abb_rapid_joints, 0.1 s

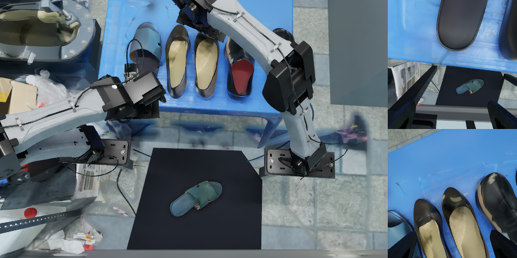R joints 47 127 121 -73 21 66, 368 -4 638, 38 -10 -92, -36 -93 -4, 92. L joints -56 63 39 -60 -11 -62, 125 182 570, 21 2 -98, 12 -99 1, 91. Camera -104 4 1455, 20 1 -98, 6 -100 0
T_ROB_R: MoveAbsJ [46.9,127.1,121.2,-72.6,20.7,66.2], vmax, fine, tool0;
T_ROB_R: g_MoveTo 91.9;
T_ROB_L: MoveAbsJ [-55.7,63.4,39.2,-59.6,-10.5,-61.9], vmax, fine, tool0;
T_ROB_L: g_MoveTo 91.3;

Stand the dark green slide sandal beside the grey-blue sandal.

T_ROB_R: MoveAbsJ [42.6,124.4,121.2,-74.2,19.5,69.3], vmax, fine, tool0;
T_ROB_R: g_MoveTo 92.2;
T_ROB_L: MoveAbsJ [-64.4,68.5,36.1,-55.0,-13.1,-68.5], vmax, fine, tool0;
T_ROB_L: g_MoveTo 92.1;
